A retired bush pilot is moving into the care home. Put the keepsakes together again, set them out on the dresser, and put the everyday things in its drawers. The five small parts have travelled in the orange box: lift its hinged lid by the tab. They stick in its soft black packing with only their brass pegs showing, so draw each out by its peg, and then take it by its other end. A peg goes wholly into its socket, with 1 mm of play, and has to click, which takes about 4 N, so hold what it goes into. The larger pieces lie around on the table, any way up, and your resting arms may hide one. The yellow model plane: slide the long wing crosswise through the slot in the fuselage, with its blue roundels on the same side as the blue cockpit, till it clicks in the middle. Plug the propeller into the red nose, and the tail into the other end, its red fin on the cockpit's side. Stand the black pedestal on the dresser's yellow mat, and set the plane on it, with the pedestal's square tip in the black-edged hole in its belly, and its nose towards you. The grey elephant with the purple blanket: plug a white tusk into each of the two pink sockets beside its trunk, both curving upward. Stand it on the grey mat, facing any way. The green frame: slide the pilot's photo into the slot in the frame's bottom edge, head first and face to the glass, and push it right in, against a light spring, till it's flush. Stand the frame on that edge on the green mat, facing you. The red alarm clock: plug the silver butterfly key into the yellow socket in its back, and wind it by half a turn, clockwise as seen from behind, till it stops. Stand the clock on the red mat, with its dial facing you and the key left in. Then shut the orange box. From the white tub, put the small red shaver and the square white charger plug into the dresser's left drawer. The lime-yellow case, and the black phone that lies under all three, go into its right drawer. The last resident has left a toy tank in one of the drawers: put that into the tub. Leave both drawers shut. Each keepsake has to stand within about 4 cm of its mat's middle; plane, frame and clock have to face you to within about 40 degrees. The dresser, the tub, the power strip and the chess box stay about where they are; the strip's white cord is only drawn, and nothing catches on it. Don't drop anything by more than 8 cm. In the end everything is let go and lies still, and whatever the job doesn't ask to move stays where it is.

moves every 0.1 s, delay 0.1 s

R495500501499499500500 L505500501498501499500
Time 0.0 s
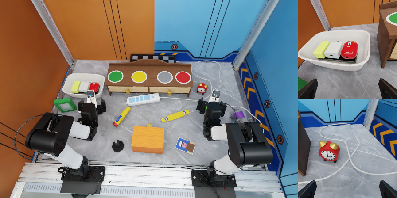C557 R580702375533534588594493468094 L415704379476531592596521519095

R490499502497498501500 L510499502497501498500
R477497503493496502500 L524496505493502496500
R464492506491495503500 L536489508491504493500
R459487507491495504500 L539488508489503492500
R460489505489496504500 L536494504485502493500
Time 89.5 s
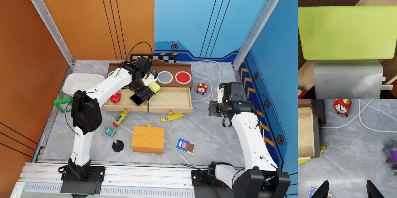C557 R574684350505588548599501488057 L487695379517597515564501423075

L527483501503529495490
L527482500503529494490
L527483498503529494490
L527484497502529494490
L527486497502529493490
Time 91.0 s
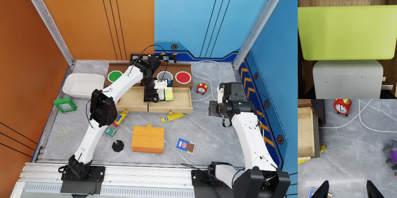C557 R574684350505588548599501488057 L504701380532595497499497400075

L527486499502504489490
L526486499502503489490
L525485499502503489490
L526486499502503489490
L526487498502503490490
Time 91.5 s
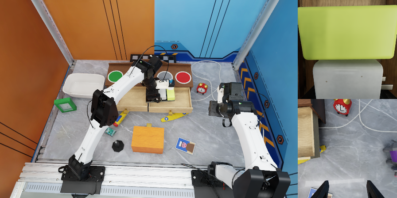C557 R574684350505588548599501488057 L507702380534594498498498400075

L524487497501503490490
L524487497501503490490
L524487497502504490490
L524487497502504490490
L524488497501504490490
L524487497502504490490
L523487497501504491490
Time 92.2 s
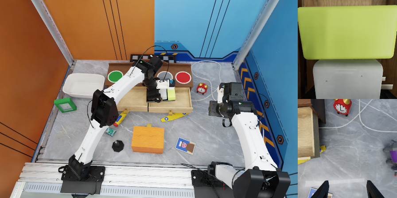C557 R574684350505588548599501488057 L508702381535594498499499400075

L522487497501503491490
L520487496501503491490
L518487496501503492490
L517487496500503492490
L517487496500503492490
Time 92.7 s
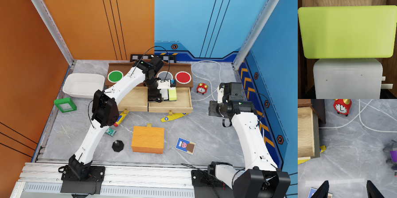C557 R574684350505588548599501488057 L509702381536593499498499400075

L517486496500503492490
L517486496500503492490
L517486496500503492490
L517486496500503492490
L517486496501503492490
L515487495501503493490
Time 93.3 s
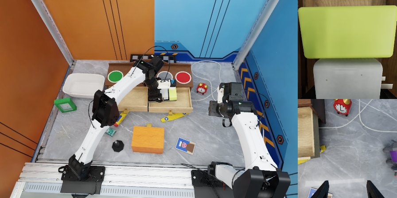C557 R574684350505588548599501488057 L510702381537593498498499400075

L514487496501502493490
L513488496501502493490
L513488496501502493490
L513488496501502493490
L513487495500502493490
L513486495500502493490
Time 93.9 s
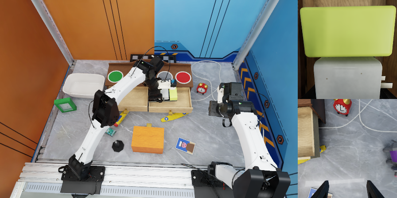C557 R574684350505588548599501488057 L510702381537593498498499400075

L512486495500502494490
L511486495501502494490
L511486496501502494490
L512487495501502494490
L513487495501502494490
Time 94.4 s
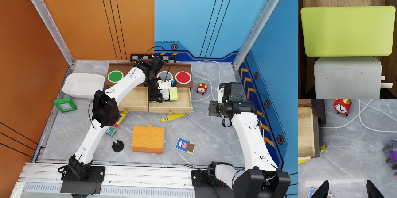C557 R574684350505588548599501488057 L510702381538593498498499400075

L515488494501502494490
L517489492501502494490
L518489492501503494490
L520490491501503495490
L522490490501503495490
L520490491501503495490
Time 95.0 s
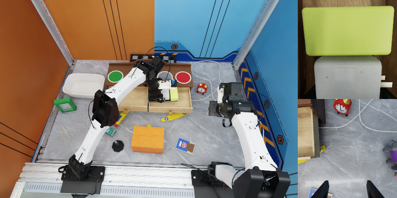C557 R574684350505588548599501488057 L512702380538592498497499400075

L513491496501501495490
L507491502501500496490
L503492504501499496490
L502490504501499497490
L502491504501499497490
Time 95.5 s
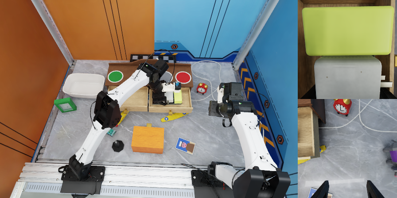C557 R574684350505588548599501488057 L516702376540592496494499400075

L502490504501499497490
L502490504501499497490
L502490504501500497490
L502490504501500497490
L502490504501500497490
L502490504501500497490
L502490503501500497490
L501491503501500497490
L500493502
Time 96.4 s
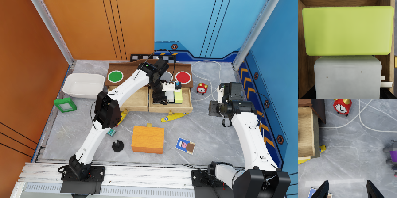C557 R574684350505588548599501488057 L517702377541591497495499400075

L500493503
L500493503
L500493503
L500493503
L500493503
L500493503
L500493503
L500493503
L500493503
L500493503
L500493503
L500493503
L500494503
L500495503
L499498503
L498501504501499499490
L498501504
L498499505
L498499506502499499490
L497499506
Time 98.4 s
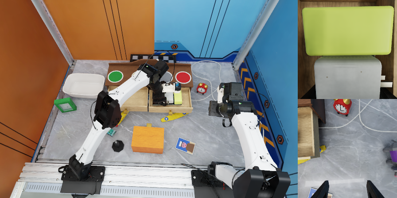C557 R574684350505588548599501488057 L516704376540592495495497400075

L497499506503500500490
L496501506
L496502506
L496502506503499501490
L496501507503499501490
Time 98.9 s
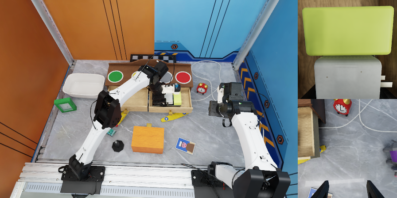C557 R574684350505588548599501488057 L516707376539592495495497400075

L496500508504499501490
L495503508503499501490
L495506507503500502490
L495505507503500502490
L496506507503500502490
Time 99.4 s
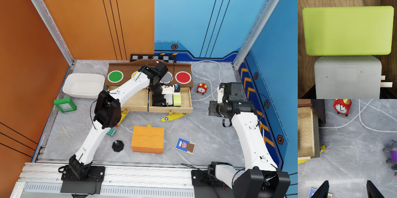C557 R574684350505588548599501488057 L516708376539592495495497400075

L495509507503499503490
L495511506503499503490
L495512506503500503490
L495513505502500503490
L500500500500500500490
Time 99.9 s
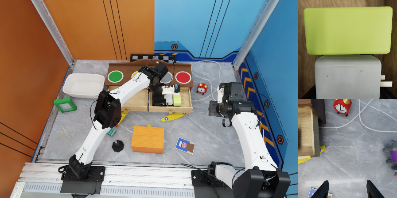C557 R574684350505588548599501488057 L516710377539592497495498400075

L500500500
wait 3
L499501500
L497502500500500501490
L495503500
L493504500500500502490
L491505500
L491505500
L491505500500500503490
L491503500500500503490
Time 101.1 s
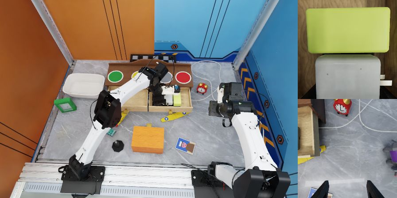C557 R574684350505588548599501488057 L516710378539592497495499400075

L491503499500500503490
L491503499500500503514
L491503499500500503508
L491503499500499503507
L491503499499499503500
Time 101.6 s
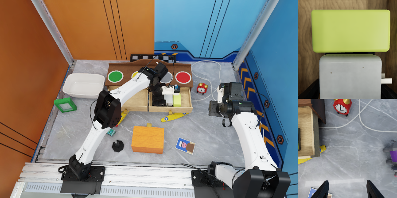C557 R574684350505588548599501488057 L516710378539592497494499400083

L491503499499499504500
L491503499499499504500
L491503499499499504500
L492502499499499503500
L492501499499499503500
L492496499499499503500
L492492499499499504500
L492488500500499503500
L494487501
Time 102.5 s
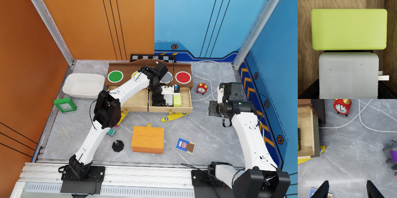C557 R574684350505588548599501488057 L515708378539592497495499400083

L493495499499499504500
L493496499499499504500
L493501500499499504500
L493507499498499504500
L493509499498499504500
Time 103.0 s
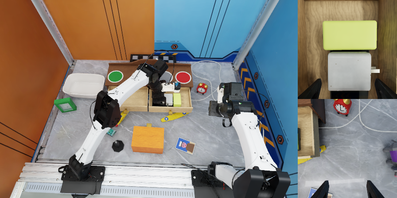C557 R574684350505588548599501488057 L516704378540592498495500400083

L494509500499499504500
L494509500499499504500
L494509500499499504500
L494509500499499504500
L494509500499499504500
L494508500499499504500
L495508501499499503500
L496505501
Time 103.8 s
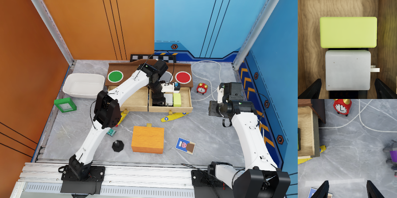C557 R574684350505588548599501488057 L515705377538593497495499400083

L497503502
L497501502
L497501502
L498501501
L498501501
L498501501
L498501501
L498501501
L498501501
L498501501
L498501501
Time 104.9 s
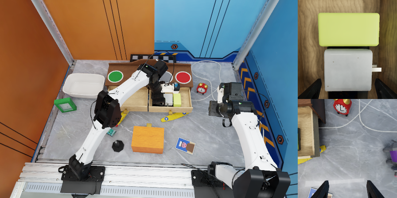C557 R574684350505588548599501488057 L514705377537593497495498400083

L498501501
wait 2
L500501500
hold
L504502500
L507502500
L507502500
L507500499
L506498498
L506497498
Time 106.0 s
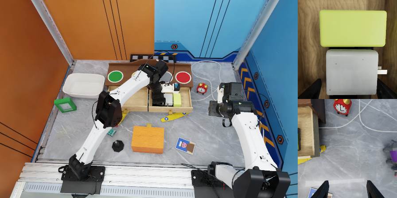C557 R574684350505588548599501488057 L514707378536593497496498400083

L505498498
L505499497
L505499497
L505499497
L505499497
L504499498
L504499498
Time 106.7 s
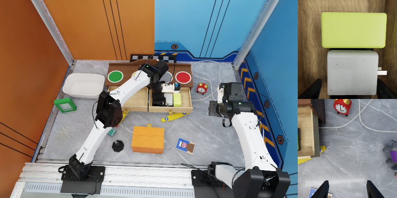C557 R574684350505588548599501488057 L515707379536593497496498400083

L504499498
L504499498
L504498498
L504499498
L504499498
L504498498
L504499498
L504499498
L504499498
L504499498
L504499498
L503499499
L503499499
L502499500
L502499501
L501498501
L501499500
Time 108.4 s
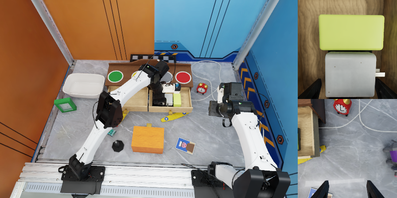C557 R574684350505588548599501488057 L515707378536593497496498400083

hold
hold
L501499500500501500460
L501499500500501500460
L501499500500501499460
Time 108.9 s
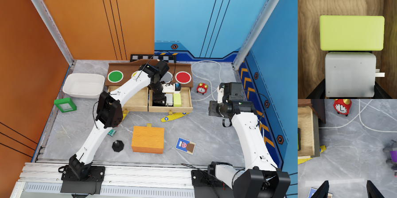C557 R574684350505588548599501488057 L515706378536593497496498400063

L501499500501501499460
L501499500501500499460
L501500500501500499460
hold
hold
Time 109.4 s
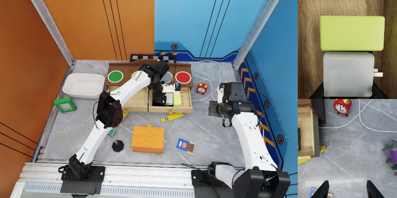C557 R574684350505588548599501488057 L516706378536593497496498400060

L500499500
hold
R498500501499498500535 L498493500
R497500502499497500535 L496487500502501498490
R491500506497490498519 L493476500503501497490
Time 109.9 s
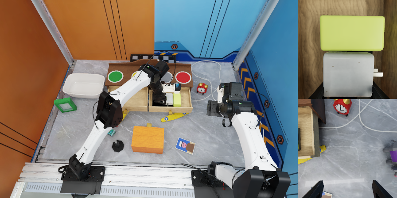C557 R574684350505588548599501488082 L516706378536593497496499400060

R485499510495484496500 L490467499504501497490
R480498514493478495500 L488457499505501496490
R476497515493474494500 L486448501506500494490
R475499513492473494500 L482445502506496495490
R475500511492472494500 L479449502504491496490
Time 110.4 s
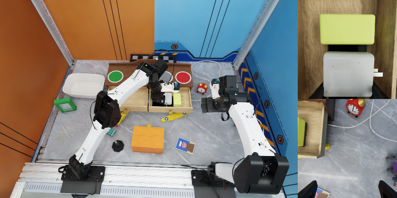C557 R569684355501591542600496508092 L513702377537593498496499400060

R474501511491472493500 L476459500501485499490
R475501510491472493500 L474468498498479501490
R475502510491472493500 L472474498497475503490
R476502508491472493500 L471475499497472503490
R475503508490472493500 L471474500499471503490
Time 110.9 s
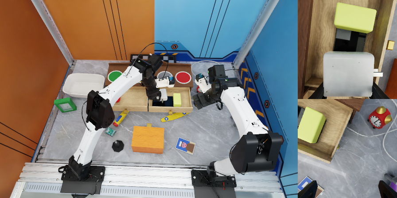C557 R561684363496594533591490540092 L505694376533594502515497401060

R475504507490471494500 L470474501500470502490
R475505506490471494500 L471475501501470501490
R476506504490471494500 L472476502501469501490
R476506504490471493500 L474477505503469500490
R476506504490471493500 L475478506504469500490
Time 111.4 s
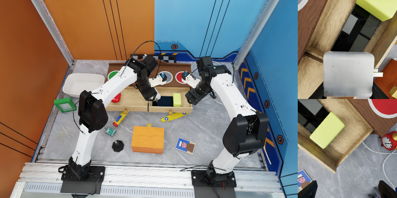C557 R552684370494597523571488569092 L495692375523597507548494412060

R477506503490471493500 L475480506504469499490
R479507502490471493500 L476480507506469499490
R480507501490471492500 L476481508507469498490
R481508500490471492500 L477482508508469498490
R481508499490471492500 L477483509508469497490
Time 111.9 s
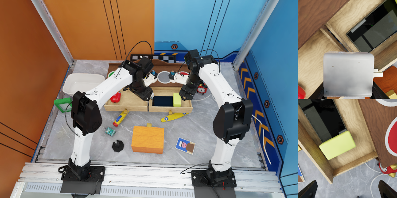C557 R542685377494599515543489590092 L487693374515598512575496434060

R482509498490471492500 L477484510509468497490
R485513497490473492500 L476486511510468497490
R487517495490474492500 L476487511510468497490
R493526491490481492500 L476488512511468496490
R498532490490487494500 L476489513512468496490
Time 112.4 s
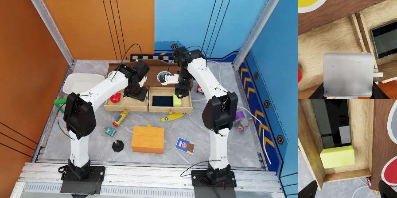C557 R535688381497600508512492599092 L480695373508598519593499464060

R501526490491493495500 L477493512512471496490
R502521492493496496500 L479496512512474496490
R501515493495497497500 L485501512511481497490
R501512493495498498500 L491502513510487497490
R501510492495498498500 L495500514510492497490
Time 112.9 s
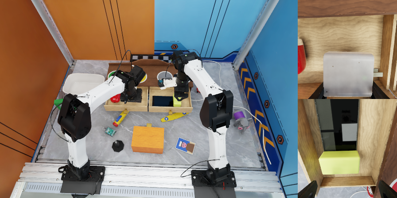C557 R534693380499600504505496600092 L473701373502597524600500493060

R501508492495498498500 L496498513509495497490
R501509492495498498500 L496493512509497498490
R501508492495499498500 L496492511508497498490
R501508492495499498500 L496492511508497498490
R501508492495499498500 L495494510507498499490
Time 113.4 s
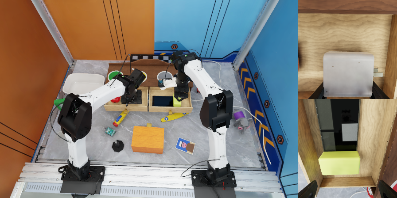C557 R534694380499600504505496600092 L473705374502596526600499496060

R501508492495499498500 L495495509506498499490
R501508492495499498500 L495495509506498499490
R501508492495499498500 L495494509506498499490
R501508492495499498500 L494494508506498500490
R501508493496499498500 L494492509506498500490
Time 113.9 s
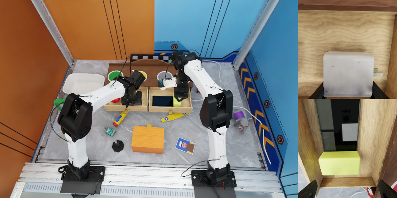C557 R534694380500600503505497600092 L473708375503596527600498496060

R500506494497499498500 L494491509506498500490
R500503496 L495490508505498500490
R500500497 L494490508505498500490
R501500498 L494490508505498500490
R501500498 L494490507505498500490
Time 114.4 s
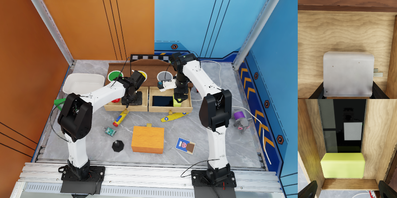C557 R534696379501600500504500600092 L473708375503596528600498496060

R501500498 L494491507505498500490
R501500498 L494490507505498500490
L494491507505498500490
L494490507505498500490
L494490507505498500490
L494490507505498500490
L494490507505498500490
L494490508505498500490
L495490507505498500490
L497490505504499500490
L498490504504499499490
L499491503503499499490
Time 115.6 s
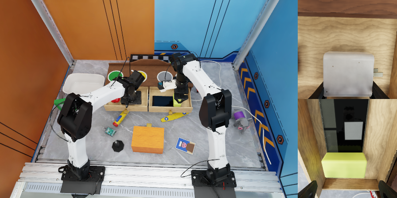C557 R535696378501600500504500600092 L472708376502596529600499498060

L499491503503499499490
L499490503503500499490
L499490503503500499490
L499490503503500499490
L499490503503500499490
L499490503503500499490
L499490503503500499490
L499491503
L499494502
L499499501
L500502500
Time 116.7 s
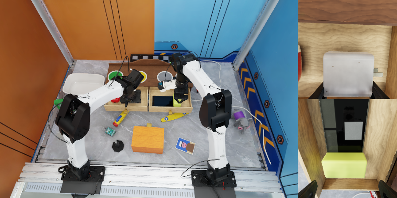C557 R534696378501600500504500600092 L472705377503595532600497498060

L500506500
L500508500
L500508500
L500510500
L501511501
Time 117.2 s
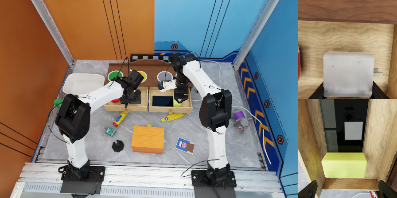C557 R534696378501600500504500600092 L472707377503595532600497498060

L500511501
L500512501
L500513501
L500514500
L501515500
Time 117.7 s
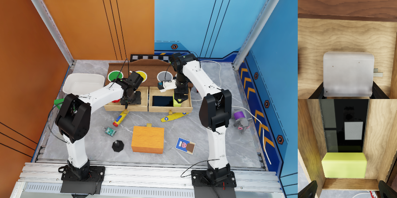C557 R534696378501600500504500600092 L472708377504594533600497498060

L500517499
L500500500500500500490
L500500500500500500490
hold
hold
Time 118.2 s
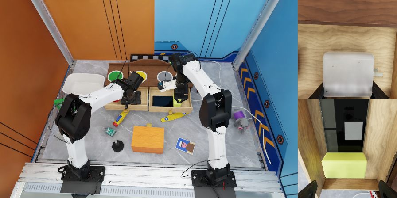C557 R534696378501600500504500600092 L472709378504593535600496499060

R499500500 L500501499498500500519
R499501499 L500501499497500501519
R497505497 L500501499496501501517
R496508496501500500500 L501501498495501501500
R495506499503500501500 L501502497495501501500
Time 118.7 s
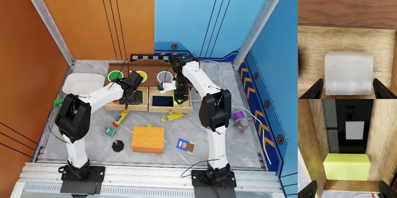C557 R534698377502600497503503600092 L472708378504594535600496499077

R495500503505500502500 L501504495495501501500
R496498507506501502500 L500496491495501501500
R497500507505501502500 L501486488496501501500
R497505507504501502500 L499472486498499500500
R497509506504501501500 L497460485500497500500
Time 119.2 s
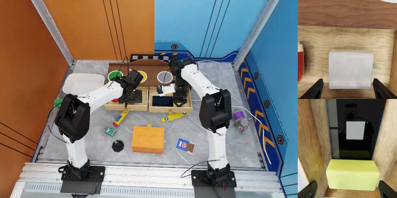C557 R534701375502600497502503600092 L471705377502594533600498499077

R497508506504501502500 L496460486500495500500
R498507506504501502500 L492462483500491501500
R498504506504501502500 L488467479500487502500
R498502505503501501500 L485472476499486502500
R498500504503501501500 L484480471498481502500
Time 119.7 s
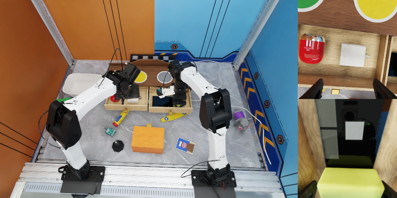C557 R533705376502600498502502600092 L469690375502592538600495507077

R498498504 L484489466496478501500
R498498504 L485507460493474502500
R498497503 L485521457490473502500
R499497503 L482532455488471502500
R498497503 L481534457489470502500
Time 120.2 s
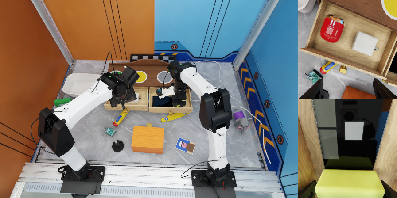C557 R533706376502600499502501600092 L463685363492593535594495535077

R499497503 L479529460492470500475
R499496503 L479523462494470499475
R499496503 L478521463495470498485
R499496503 L478522464495470498500
R498496503 L478528463494471498500
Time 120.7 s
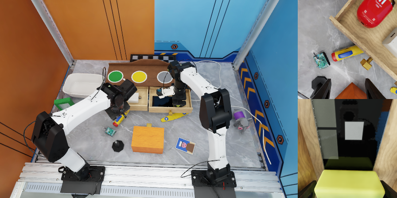C557 R533706376502600499502501600092 L455694350484596525576495565053

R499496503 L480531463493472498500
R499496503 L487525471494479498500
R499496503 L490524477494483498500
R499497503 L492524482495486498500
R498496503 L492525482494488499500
